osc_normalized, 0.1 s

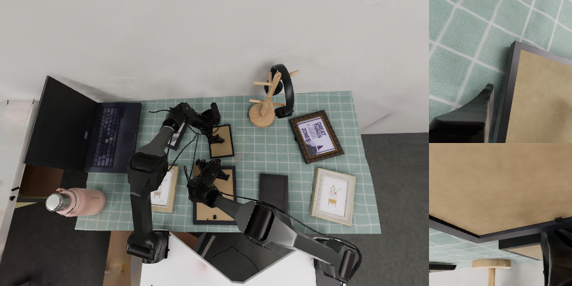R 312 78 20, 58 -28 -77, 44 90 0, 0. L 449 81 32, -5 -57 -82, -92 -28 25, 97. Camera 153 8 893, 27 10 -96, 4 -100 -9

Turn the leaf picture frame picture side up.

[0.010, 0.001, -0.008, 0.000, 0.000, 0.000, 1.00, -0.024, -0.006, -0.013, 0.000, 0.013, -0.008, -0.95]
